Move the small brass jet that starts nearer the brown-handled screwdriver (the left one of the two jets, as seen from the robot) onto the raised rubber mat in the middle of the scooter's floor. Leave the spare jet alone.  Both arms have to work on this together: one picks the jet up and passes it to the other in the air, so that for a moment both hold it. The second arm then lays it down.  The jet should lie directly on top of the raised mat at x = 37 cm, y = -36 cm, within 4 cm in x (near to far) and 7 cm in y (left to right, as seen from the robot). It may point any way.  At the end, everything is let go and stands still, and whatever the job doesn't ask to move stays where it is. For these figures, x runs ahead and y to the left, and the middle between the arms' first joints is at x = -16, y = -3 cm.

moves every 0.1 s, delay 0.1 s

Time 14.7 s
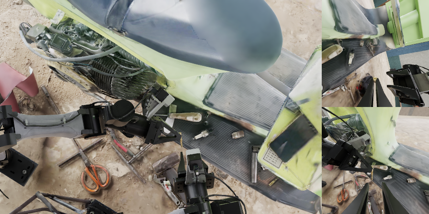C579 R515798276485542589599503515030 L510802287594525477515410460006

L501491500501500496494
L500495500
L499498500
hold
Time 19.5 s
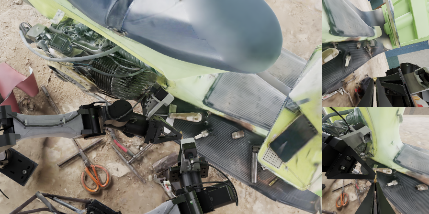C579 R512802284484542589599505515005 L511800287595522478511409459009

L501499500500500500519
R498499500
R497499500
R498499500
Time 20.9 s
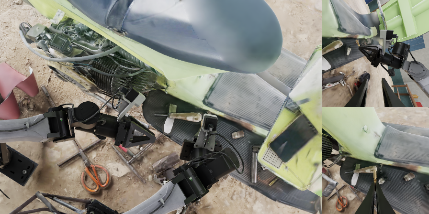C579 R528810295510569572597508479005 L492791285596519479509409458032

R569499548488531497496 L492509499499501503500
R559501542493522497496 L495509500499501503500
R545504531496515498496 L498507501
R536505528498509498496 L498507501
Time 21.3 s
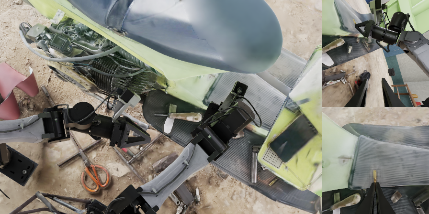C579 R547812312527577558589503455005 L490791284596520479509409459032

R523507523499506498496 L498506501
R516509518500504499496 L498506501
R511508512500503498496 L498506501
R510503511501503497496 L499505500
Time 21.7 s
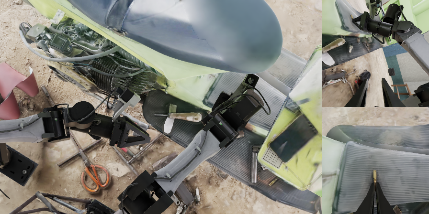C579 R553816318528579555587503451005 L489792285595521478510409459032

R509504509501502497496 L500503500
R508503508501502498496
R507504508
R506504507
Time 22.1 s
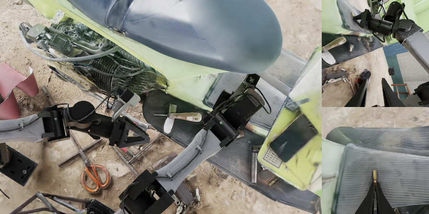C579 R554816318529578556587502451005 L489793285595521477511409459032

R507504507500502498496
R506504507500502498496
R505503505
R503504503
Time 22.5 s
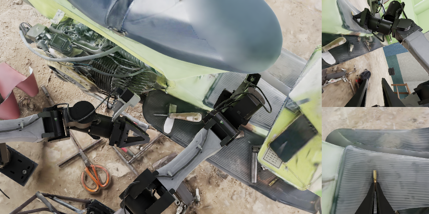C579 R555816320530577556587502451005 L489793285595521477511409459032

R502504501
R501504501
R500504500
R499504499
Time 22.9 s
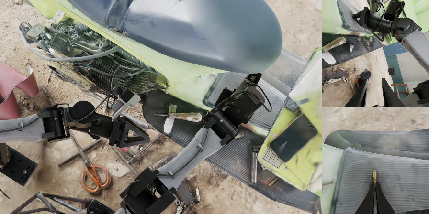C579 R556816320531576556587501450005 L489793285595521477511409459032

R499504499
R499504499
R499504499
R499504499499500501522
R498504498499500501522
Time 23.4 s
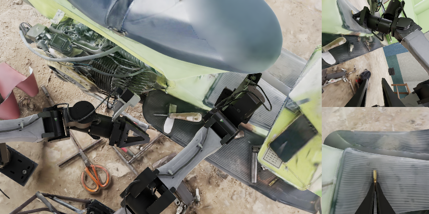C579 R556815321532576556586501450007 L489793285595521477511409459032

R498504498499500501516
R495504498
R495504499
R495504499
R495499497
R494494495
R489485487
R484477479
R476471465
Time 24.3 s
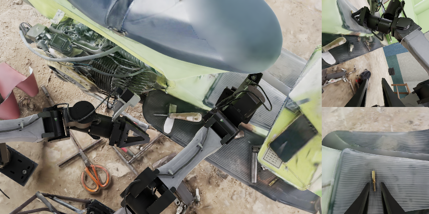C579 R557815320533576555586500449025 L489793285595521477511409459032

R469466452
R470465452
R478463458504498497500
R489466474505498495500
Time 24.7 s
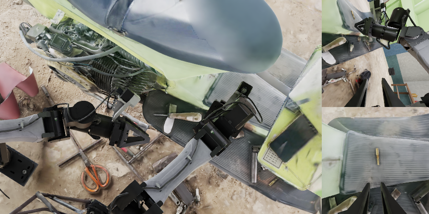C579 R547814308529581550585502448025 L489793285595521477511409459032

R494471487506497495500
R497475495506497495500
R499475496506497495500
R500473497506497495500
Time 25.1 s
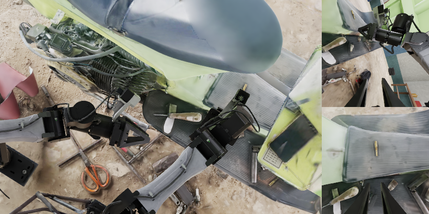C579 R545813304529582550585502448025 L489793285595521477511409459032

R500472497506497494500
R500474497506498495500
R500479499505498495500
R500489500503499497500
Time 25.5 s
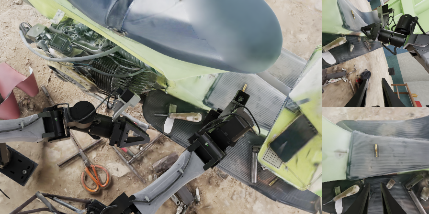C579 R545807303530579554586501449025 L489793285595521477511409459032

R501499501
R502503501
R503502501
R503501502
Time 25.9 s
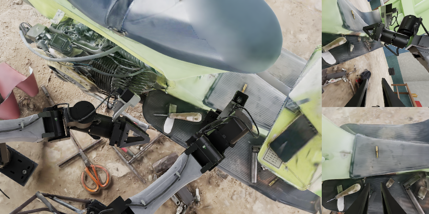C579 R544806303531578555587501450025 L489793285595521477511409459032

R503501502
R503501501
R502502501
R501502501
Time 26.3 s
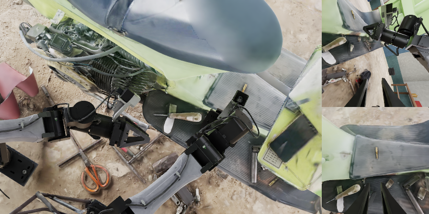C579 R545805303531577556587501450025 L489793285595521477511409459032

R501502500
R501503500
R501503500
R500503500
R500503500
R500503500
R500503500
R501502500
R500502500
R500502500
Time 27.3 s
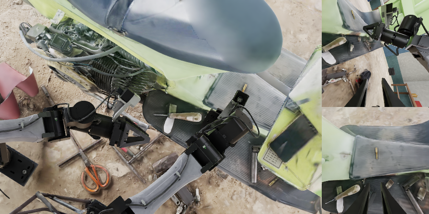C579 R545805304531577556587501450025 L489793285595521477511409459032

hold
hold
hold
hold
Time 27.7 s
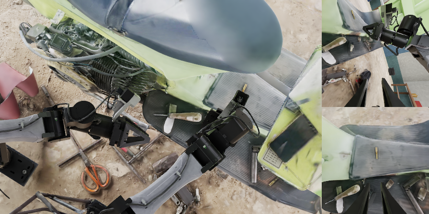C579 R545806304531577556587501450025 L489793285595521477511409459032

hold
hold
hold
hold
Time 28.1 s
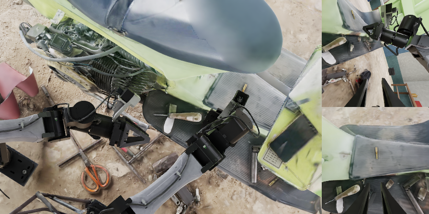C579 R545806304531577556587501450025 L489793285595521477511409459032

done
